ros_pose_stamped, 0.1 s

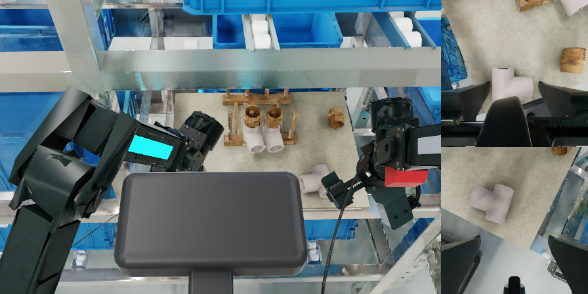R 369 -263 56, 34 5 -94, 46 -88 12, 83. L 395 22 -23, 24 -14 -96, -33 -94 5, 83. Camera -47 -7 799, 55 -1 -83, -2 -100 0
right_pose: {position: {x: 0.3688, y: -0.2628, z: 0.0562}, orientation: {x: 0.953, y: 0.245, z: 0.175, w: 0.018}}
right_gripper: {position: 0.0827}
left_pose: {position: {x: 0.3953, y: 0.0222, z: -0.0233}, orientation: {x: 0.977, y: -0.165, z: 0.130, w: 0.049}}
left_gripper: {position: 0.0833}

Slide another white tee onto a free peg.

right_pose: {position: {x: 0.3689, y: -0.2627, z: 0.0561}, orientation: {x: 0.954, y: 0.245, z: 0.175, w: 0.018}}
right_gripper: {position: 0.0838}
left_pose: {position: {x: 0.3939, y: 0.0226, z: -0.0217}, orientation: {x: 0.977, y: -0.164, z: 0.123, w: 0.053}}
left_gripper: {position: 0.0707}
